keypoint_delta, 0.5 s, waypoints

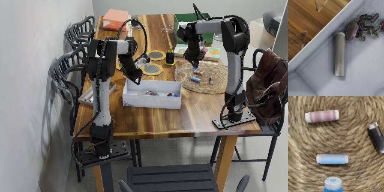R 271 758 1300, 21 95 24, 84 -5 -54, 14. L -46 766 1157, 25 93 28, 65 5 -76, 33. Camera 873, 0 60 80, 100 1 0

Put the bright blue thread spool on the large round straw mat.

R559503543494497509487500515 L517496505507497502504494511
